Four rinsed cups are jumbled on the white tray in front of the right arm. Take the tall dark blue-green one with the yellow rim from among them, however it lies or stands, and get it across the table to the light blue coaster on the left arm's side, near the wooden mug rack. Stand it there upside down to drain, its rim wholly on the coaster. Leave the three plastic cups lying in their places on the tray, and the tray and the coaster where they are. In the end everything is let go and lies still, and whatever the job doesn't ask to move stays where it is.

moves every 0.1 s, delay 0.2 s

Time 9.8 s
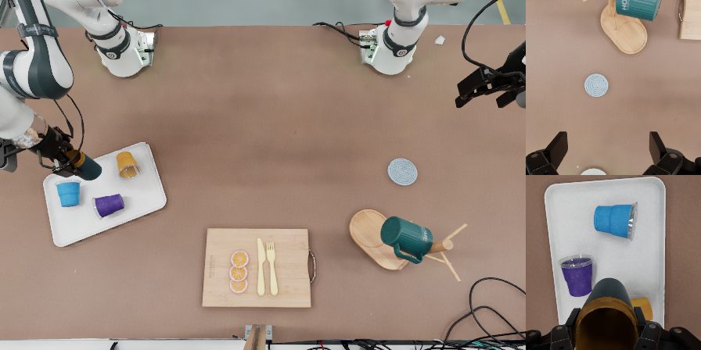C570 R367710336508600496463507593059e363592447 L610644339490599503401490496089e625591454

R535488505497495489490 L470515499502494513500
R542492505497494486490 L465517500503494515500
R530495505498495490490 L474513500502495512500
R531496504496495490490 L473514499503495512500
R535496503495495489490 L470514499503494513500
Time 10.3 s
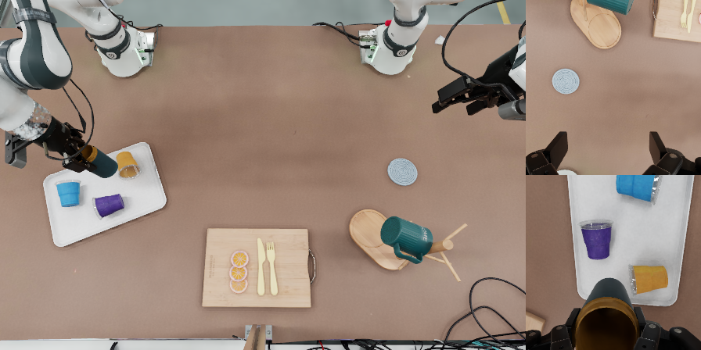C570 R383704336526596493460518590059e364591451 L598650340472596507404472491089e626591454

R542495503494494487490 L464516499503494515500
R530496503496496491490 L473513499502495511500
R531496503495496491490 L472514500503495512500
R534495502495496489490 L470514500503495513500
R542495502494495487490 L465515500503494516500
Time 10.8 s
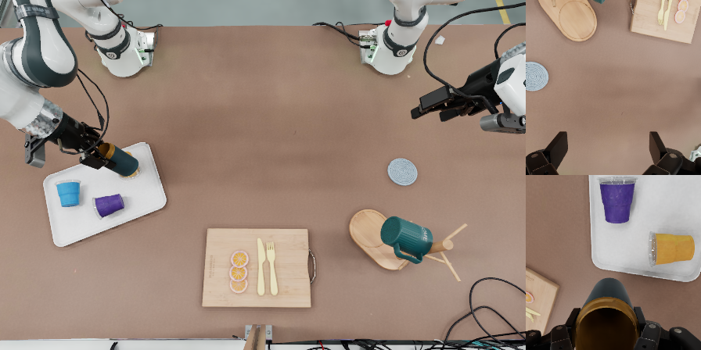C570 R397703337541591490458528586059e365591452 L588656340457590509410459485089e626591453

R530497502495496491490 L474513500502495512500
R531497501495496491490 L474514500502496512500
R535497501495495490490 L471514500502496513500
R542496500494494487490 L466515499502496515500
R531499500496496491490 L475512499502497512500
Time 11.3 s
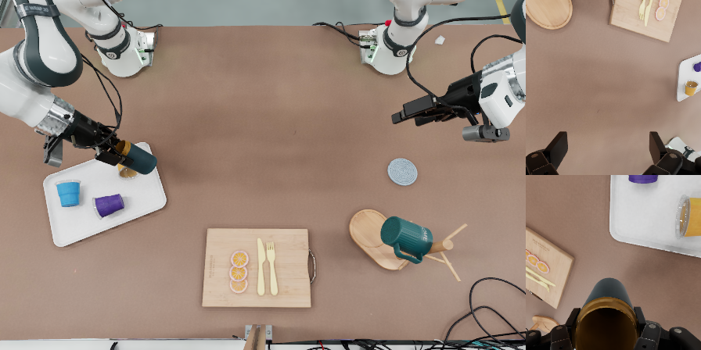C570 R411700338556582487459541582059e365591452 L577661340443581510419446478089e625591452

R533501499496496491490 L474514499502497512500
R537502498496495489490 L471514499502497514500
R544502498495494487490 L466516498502496516500
R533505497497495491490 L475513499501497511500
R535505498498495490490 L474514499501497511500
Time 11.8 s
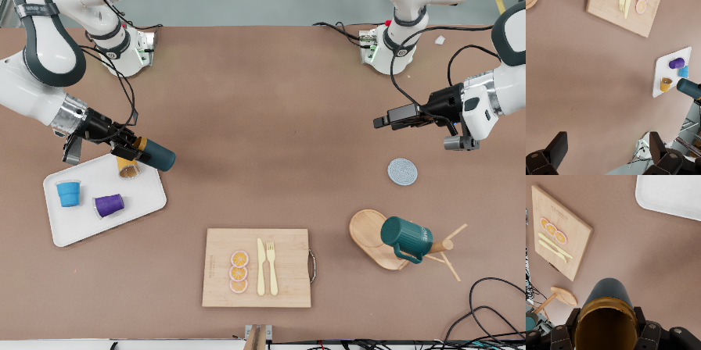C570 R424697339568572485462552576059e366591451 L567666340431571510429435472089e625592450

R539503497497494488490 L471513499501496513500
R547500496496493486490 L466514499501496516500
R536502494497494490490 L475513499501497511500
R539502492497494489490 L474515499501497511500
R543500492497494487490 L471514498501496513500
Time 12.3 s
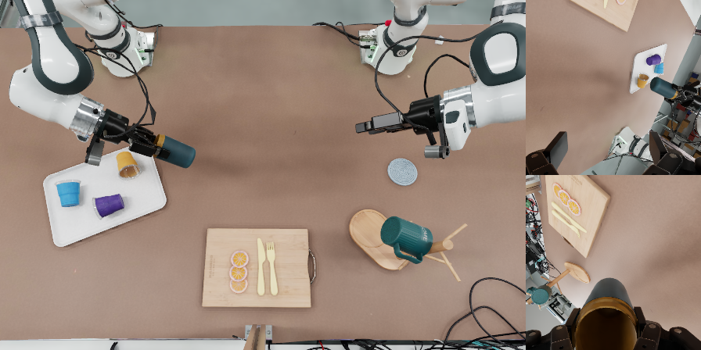C570 R437697340579559485466562571059e368592448 L557671340420559510442426467089e625592447

R549499492496493485490 L465515498502495515500
R538502492497495489490 L473514499501497511500
R539503492497494489490 L473516499501497511500
R543501492497494487490 L471514498501496512500
R549499493496493485490 L466515498502495515500
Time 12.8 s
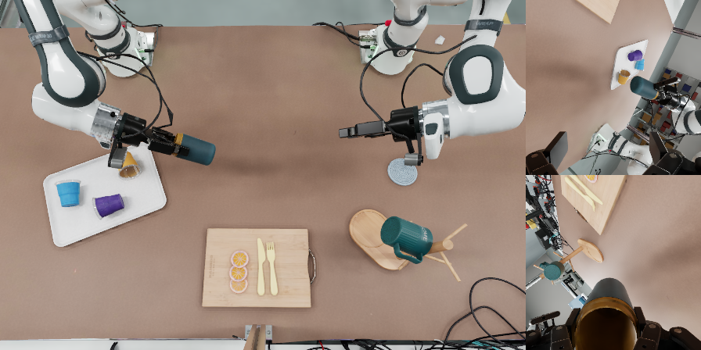C570 R452695341588545488473571565059e371594441 L546677341411544508456419461089e623594441

R539502492497495489490 L474513499501496511500
R540503492497494488490 L473515499502497511500
R544501492497494487490 L471515498502496512500
R550499493496493484490 L466515498502495515500
R539502493497495488490 L474513500501497511500
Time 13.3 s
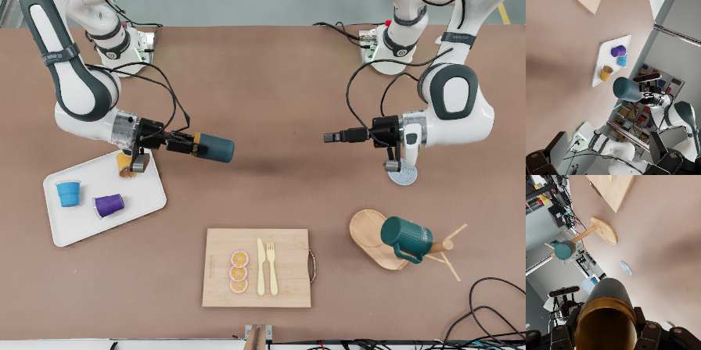C570 R465693341594531491480578560059e374597435 L536681341405530505470415457089e622596435

R539504493497495488490 L474514501501497511500
R538503492497495488490 L476510499501497511500
R538500493497495488490 L476508499501497512500
R536501493498495489490 L477508500501498511500
R531502493498496490490 L480506500501498510500
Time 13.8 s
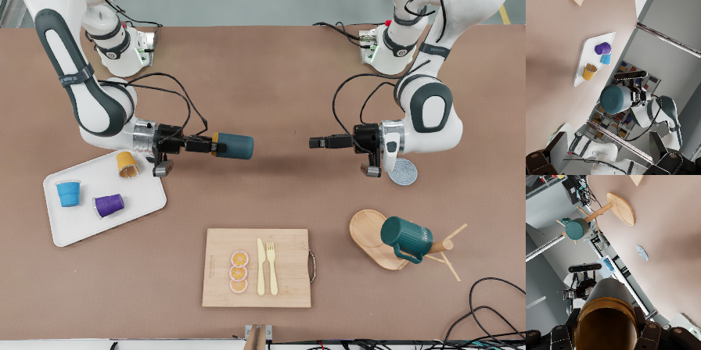C570 R479692341599515496490584554059e378601426 L526688340401515501486413453089e619600427

R526502493499496491490 L483504499501498509500
R522502494499497493490 L486502498500498507500
R519502494500497494490 L488500497500499506500
R518501494500497494490 L489499497499499506500
R517501495500497494490 L489498496499499506500
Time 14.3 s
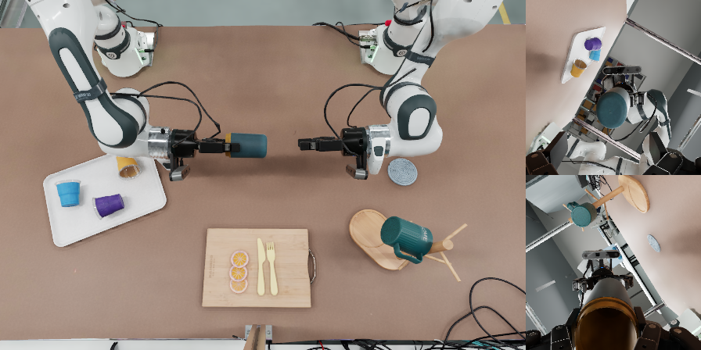C570 R487692341600507499495586551059e380605421 L521691341400507499494413450089e618603422

R516502495500498494490 L488499496499499506500
R516503495500498494490 L488500496500499505500
R513503495500498495490 L491499496499499504500
R510503495501498497490 L493497496499499503500
R508503495501499497490 L495496497499499503500
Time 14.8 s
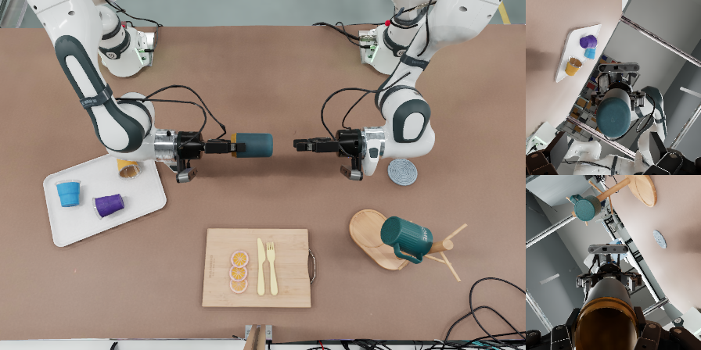C570 R491691341600503500497587550059e381607418 L518692341400503499498414450089e617604420

R506502495 L496495497499499503500
R506502496 L496495497499499503500
R506502496 L496497498
R505503496 L497499498
R503502496
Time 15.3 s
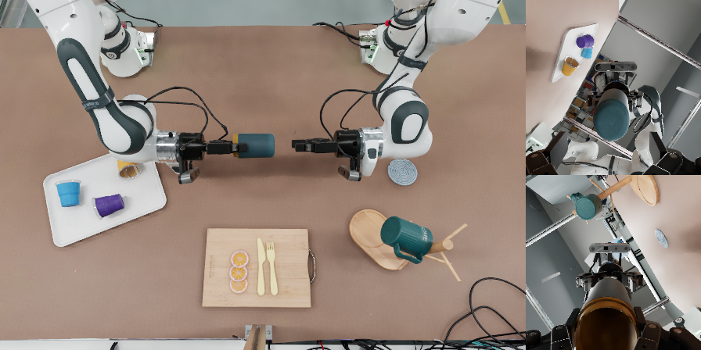C570 R492691341600502501498587550059e382608417 L517691341400501498501413450089e617605419

R500501497
R498500498
R498498500
R499498501
R500498502
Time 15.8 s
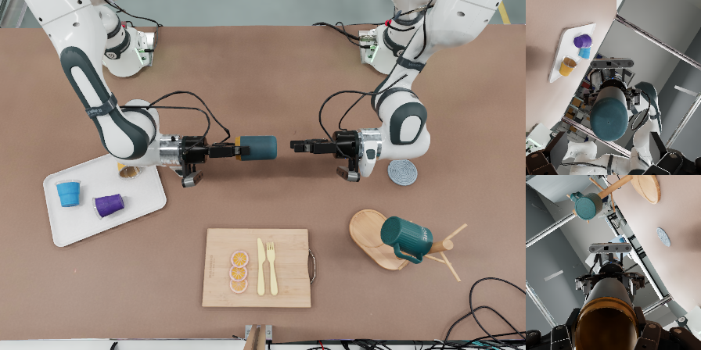C570 R493692339600499501500586551059e382610415 L516691340400500498501413450089e617605419

R500499503
R499499503
R499499502
R499500502
R499500502
R499500502
R499500502
R499500502
R499500502
R499500502
R499500502
R499500502
R499501502
R499501501
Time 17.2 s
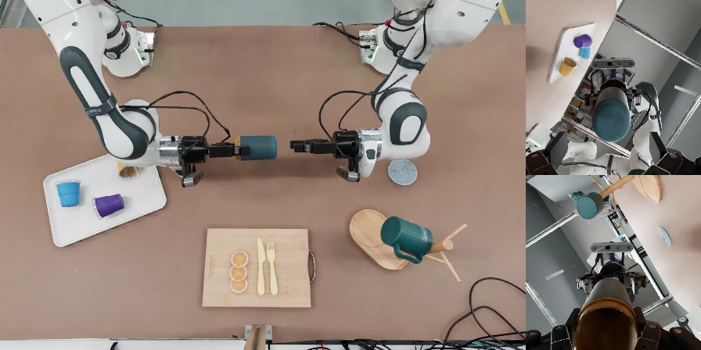C570 R493692339600499501500586550059e382610415 L516691340400500498501413450089e617605419

hold
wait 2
L493499499
L485500497500501499500
L476500496
L470502495
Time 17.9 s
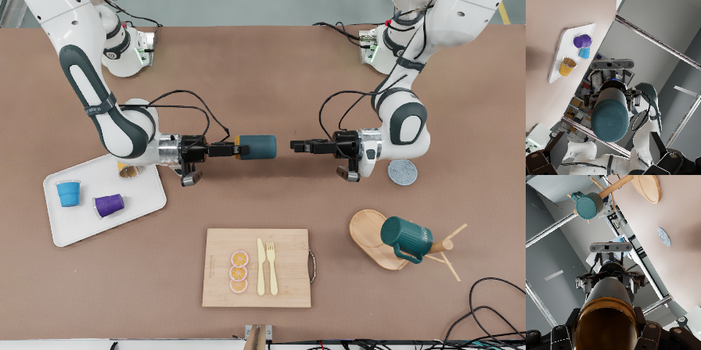C570 R493692340600500501500586550059e382610415 L516691340400500498502413450089e616605418

L469505494
L471507494
L476508494
L480508494
L483507494
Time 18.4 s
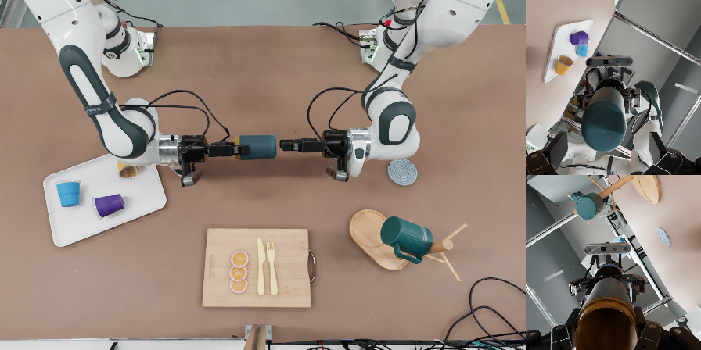C570 R493692340600500501500586550059e382610415 L508690340400499499501413451089e614606418

L484507494
L484507495
L484507495
L486507496
L489506496
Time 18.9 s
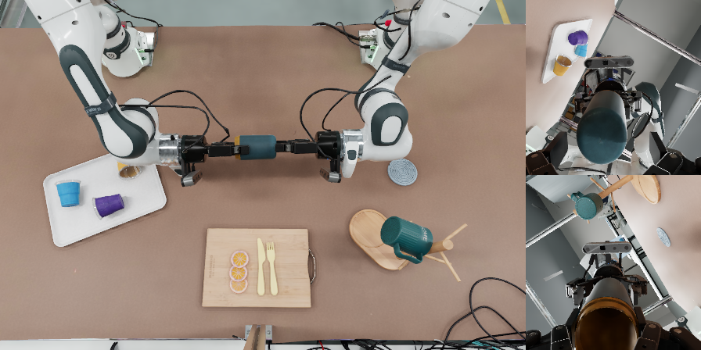C570 R493692340600500501499586550059e382610415 L503690340400499499501413451089e613607416

L492506496
L493506496
L494506496
L494506496
L494505497
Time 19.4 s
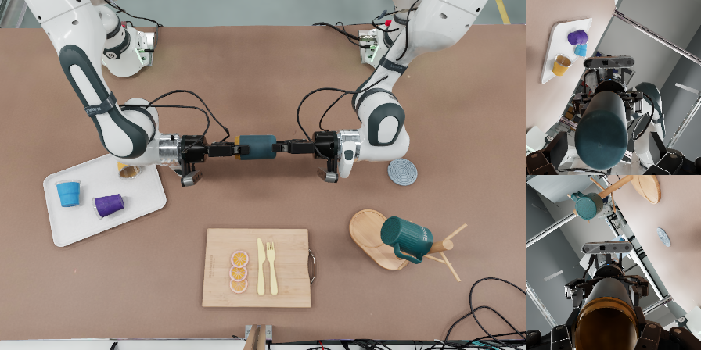C570 R493692340600500501499586550059e382610415 L502690340400499499501413451089e612608416

L495504498
L497502498
hold
hold
hold
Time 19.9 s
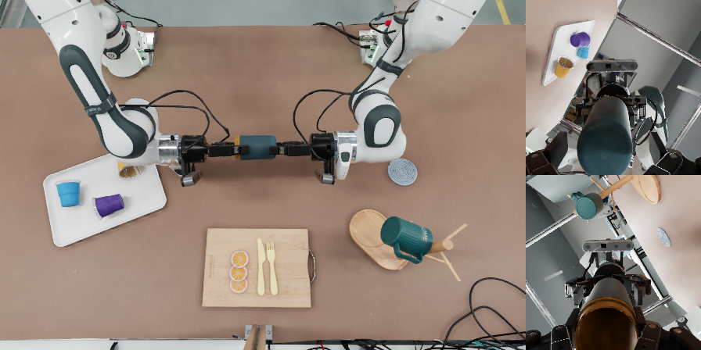C570 R493692340600500501499586550059e382610415 L500692339400501498500413450089e611609415

L502499501
L502500501
L502500501
L502500501
L502500501
L502500501
L502500501
L502500501
L502500501
L502499501
L501499501
L501499502
L501499502
L501499502
L501499502500500499460
L501499502500500499460
L501499502500500499460
L501499502500500499460
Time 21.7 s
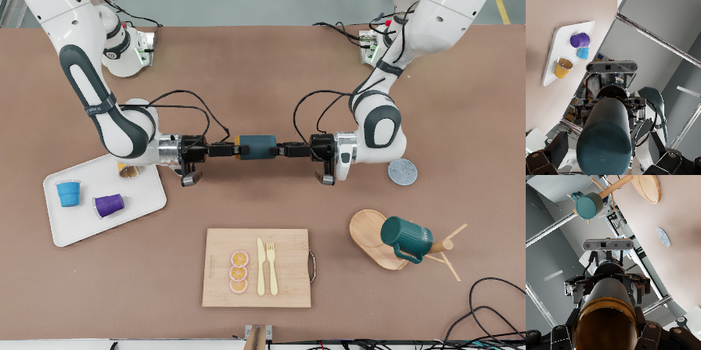C570 R493692340600500501499586550059e382610415 L500692338400501498500413450080e611609415

L500498501499500500460
L500497501499500500460
L500497501499500500460
L500497501499500500460
L500498501
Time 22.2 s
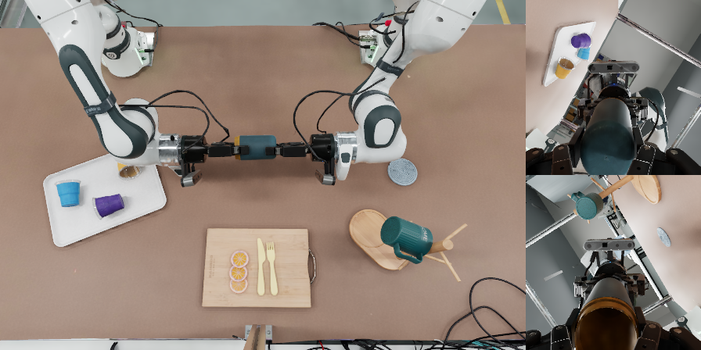C570 R493691340600500501499586550059e382610415 L501692338400501498500413450056e611609415

R500502501 L500498501
R500502501 L499498501
R499502501 L499498501
R499502501500500500531
R499502501500500500531
R499502501500500500531
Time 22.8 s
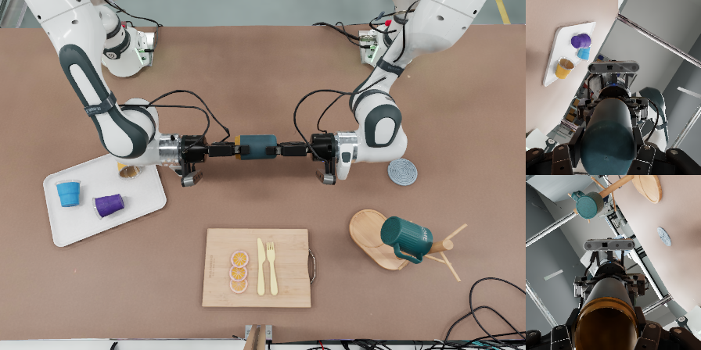C570 R493691340600500502499587550059e382610415 L501692338400501498500413450056e611608416

R499502501500500500522
R500501500500500500509 L499503501
L500505501
L500505500
L500504499
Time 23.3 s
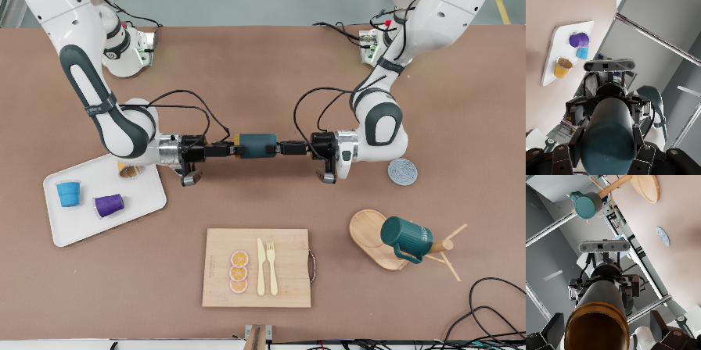C570 R493692340600500502499586551090e382610415 L501690339400501498500413451056e611608416

L499503498
L499502498
L499502498
L499502498
R493499499 L511502498
R486499498 L523502498
R478499498 L538502499500500499490
R471498500 L549501501500501497490
R468497502 L555499504500501496490
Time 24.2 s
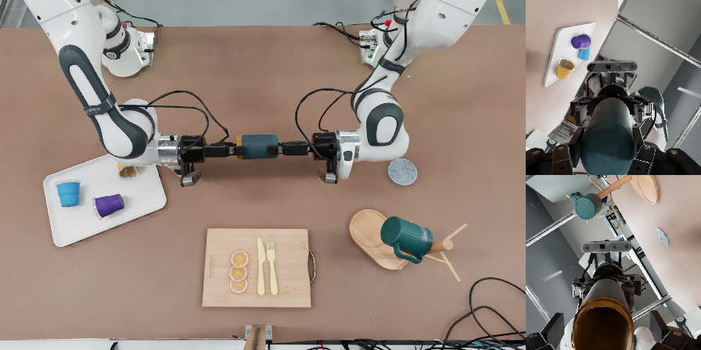C570 R492692340600501502499586550090e382610415 L503692338400502497500413451056e612608416

R473495505 L544495507500501496490
R473493507 L543495510501501492490
R472492508 L543497512502502488490
R469491509 L548499512502502485490
R474490508 L538497509502501487490
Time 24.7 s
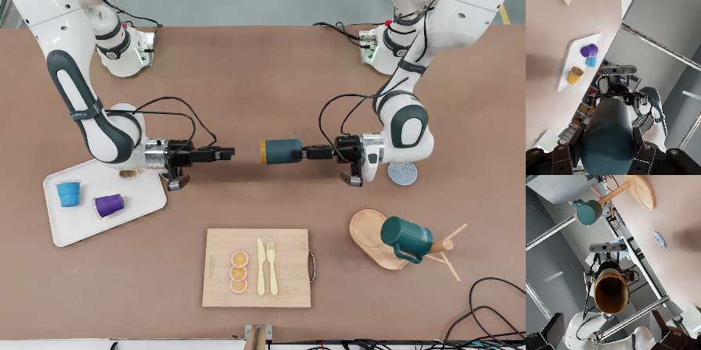C570 R483694337600500501499586551090e379609414 L519695337400507497495413452056e617605418

R472490508 L540499508503500485490
R469491509 L541503509503499482490
R469491509 L541505509503499482490
R470491508 L546504509503499481490
R474491508 L549504509503499480490
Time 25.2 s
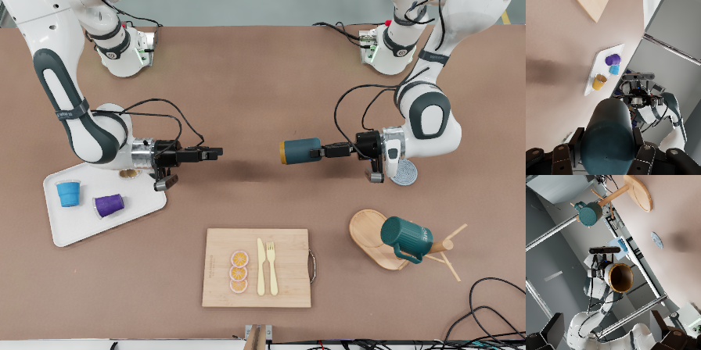C570 R474694337600501502499586551090e376608415 L533698338403525498479415452056e620601426

R479491508 L547504508503499481490
R486491509 L548503507502498480490
R491490509 L549504508502498480490
R495490509 L545504508502498481490
R496491509 L547504508502498481490
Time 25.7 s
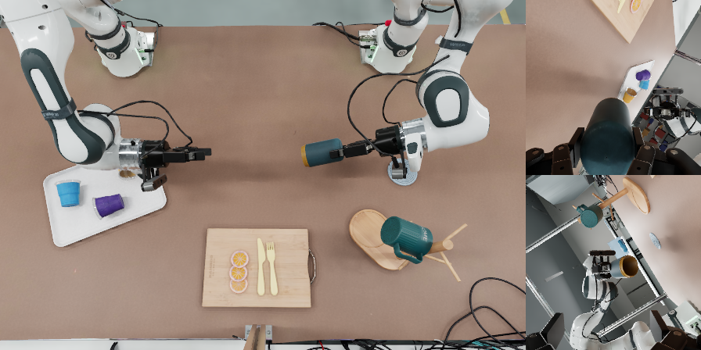C570 R466694337600501501499586551090e373607416 L551702339413549499457424451056e622596434

R496491509 L549505507502498480490
R496491509 L546504507502498481490
R496492507 L547503506502498481490
R496494505 L548504506502497480490
R497497502 L545504506501497481490
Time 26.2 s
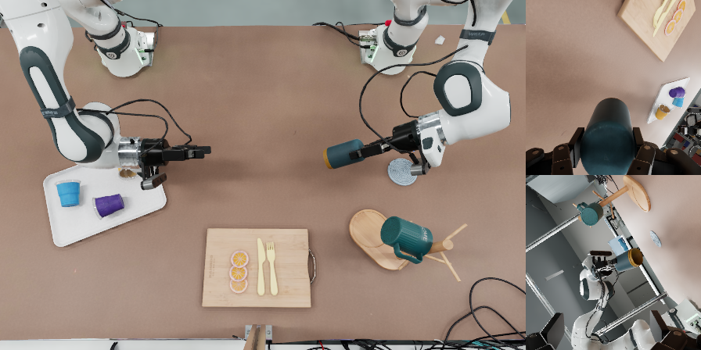C570 R466693339600500502499586551090e373606417 L567706341427568500440436451056e624594440

R498499500 L547504506501497480490
L549504507501497480490
R500502499 L546503506501497481490
R501502499 L548503505501497481490
R501502499 L550504505500497480490
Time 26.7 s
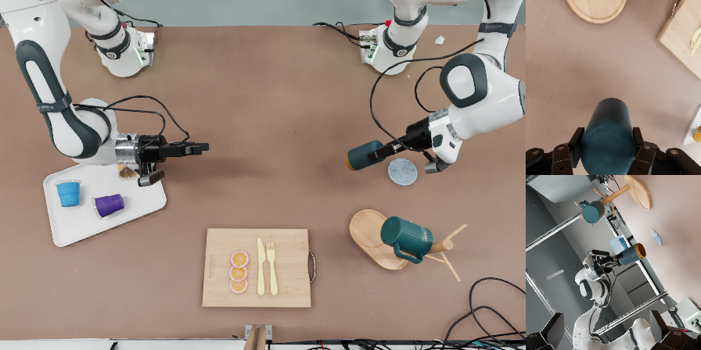C570 R465691340600500502499586551090e373605419 L581710342444583500428451451056e625593444

R501502498 L546503505500497481490
R501502498 L547503505500497480490
R501502498 L549503505500497480490
R501502498 L546503505499497481490
R501502498 L546507504499496481490
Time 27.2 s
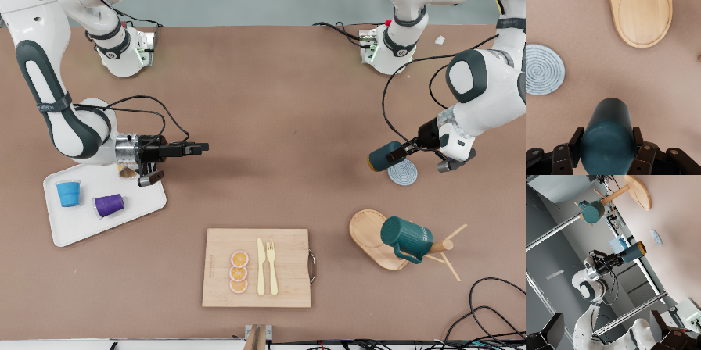C570 R465691340600500502499586551090e373605419 L599715343468595502417473451056e626593446

R501502498 L547511505499496481490
R501502498 L546513505499497481490
R501502498 L538522503499497484490
R501501498 L529527501499497488490
R501500498 L522530499499497491490
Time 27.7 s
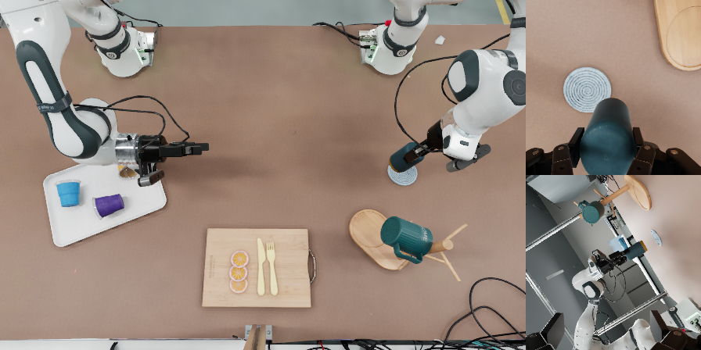C570 R465691340600500502499586551090e373605419 L614720344488599502414490451056e626593446

R501500498 L518530498499497493490
R501499498 L515526496499498494490
L511522495499498495490
L508518494499498496490
L507514494499497497490
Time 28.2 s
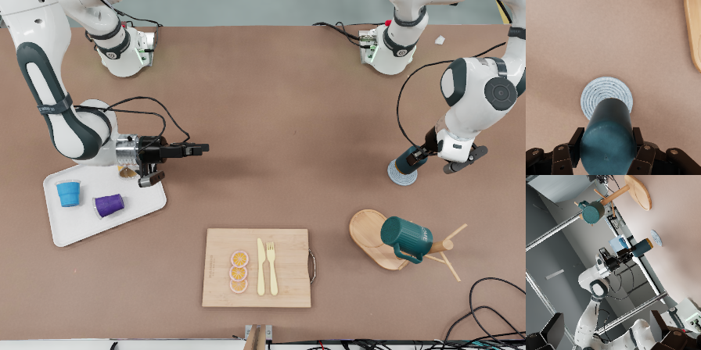C570 R465692339600500502499586550090e373605418 L620730346497600501413498451056e626594442

L506513495499497497490
L506512495499497498490
L506511495499498498490
L506511495499498498490
L506509495499498498490
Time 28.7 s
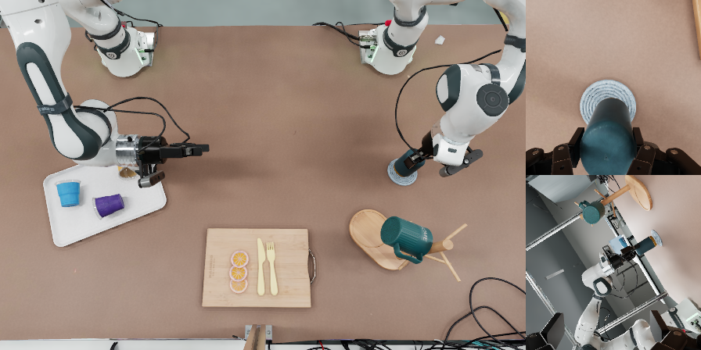C570 R465692339600500502499586550090e373605418 L621734346498600501413499450056e626595439

L506507495499498498490
L506504496499498498490
L506502496499498498490
L506502496499498498490
L506501496499498498490
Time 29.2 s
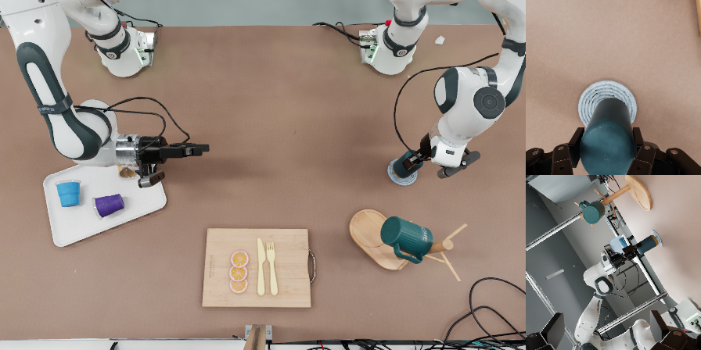C570 R465692339600500502499586550090e373605418 L621736346498600501413499450056e626595437

L505502496500498498490
L503502497
L502501497
L501500497
L500499497
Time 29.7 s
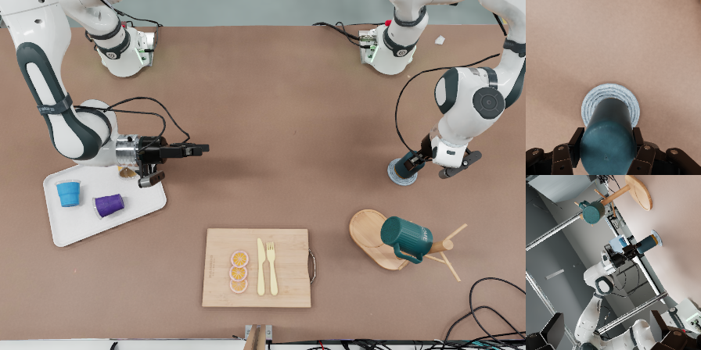C570 R465692339600500502499586550090e373605418 L622737345500600500414500449056e627595436

L500499497
L500499498
hold
hold
hold
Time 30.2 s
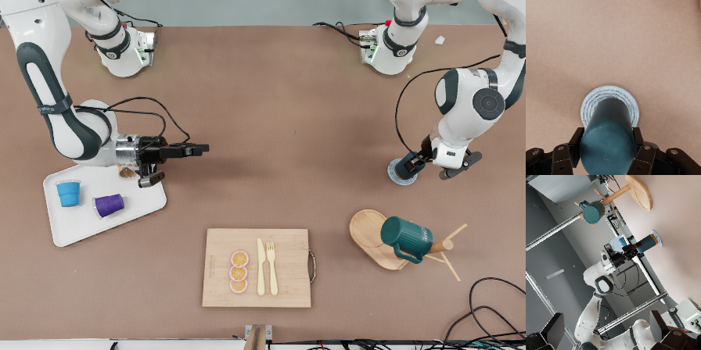C570 R465692339600500502499586550090e373605418 L622737344500600500414500449056e627596436

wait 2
L501502503
L502504505
L503506506
L503508508
L502507507
L501507506
L501507505
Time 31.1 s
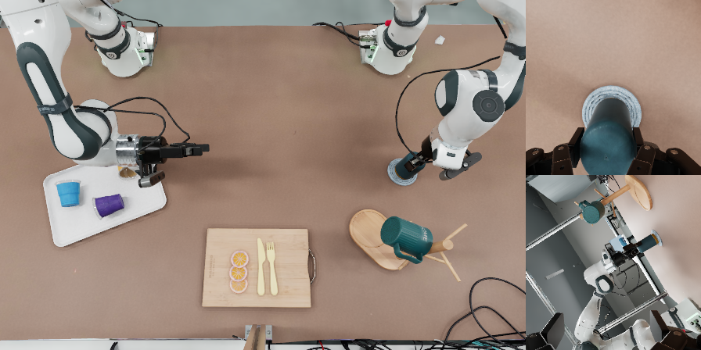C570 R465692339600500502499586550090e373605418 L623738345500600501414501448056e627596435

L501509505
L501511505
L501511505
L501511505
L501511505
L501511505
L501511505
L501511505
L501511505
L501511505
L501511505499500500533
L501511505499500500533
L501511505499500500533
L500510504499500500526
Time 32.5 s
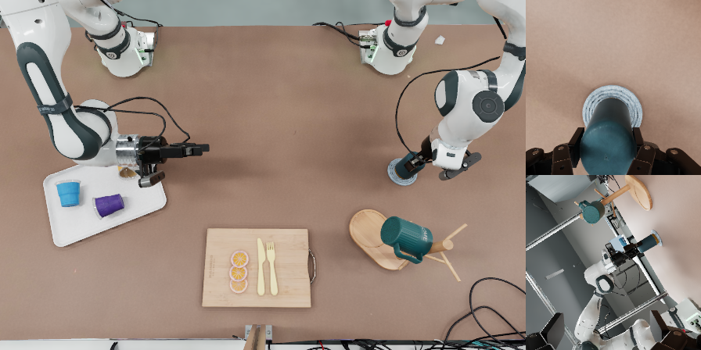C570 R465692339600500502499586550090e373605418 L623739345500600501414501448063e627596434

L500506503499500500514
hold
L500496500
L500495500
L500495500
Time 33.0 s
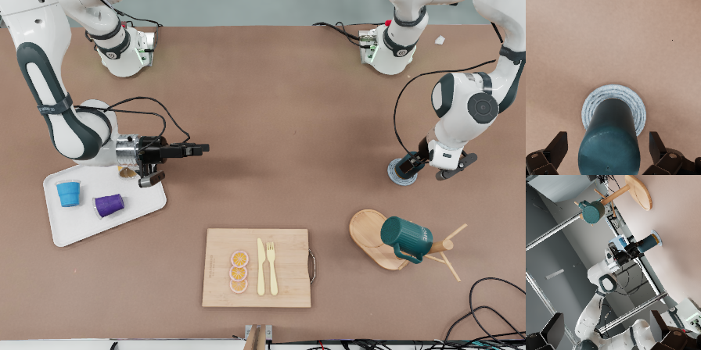C570 R465692339600500502499586550090e373605418 L623742346500600501414500448089e627597433

L500495501
L500495501
L500495501
L500495501
L500488502
L500481502
L500467504
L500455504
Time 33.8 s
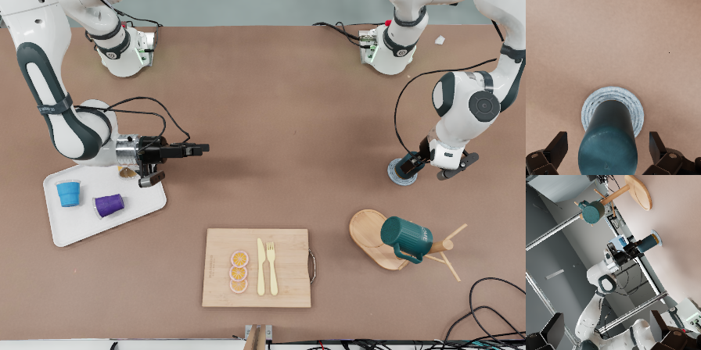C570 R465692339600500502499586550090e373605418 L623740345500600500414500448089e627596435

L499445503
L498441502
L497449502
L496459501
L495477501
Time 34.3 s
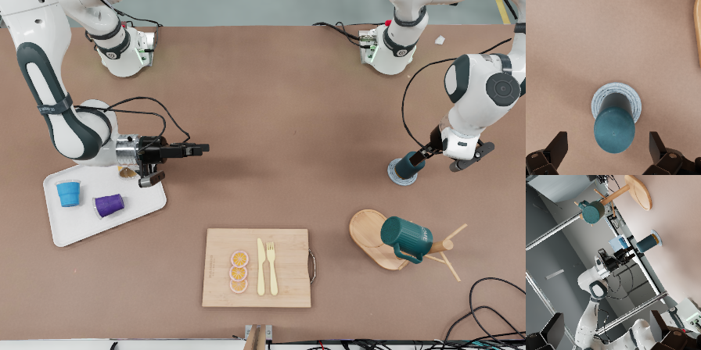C570 R465692339600500502499586550090e373605418 L624724346501600500415501448089e627593445

L495491500
L494499499
L494503499502501502500
L494503499502501502500
L494503499502501502500
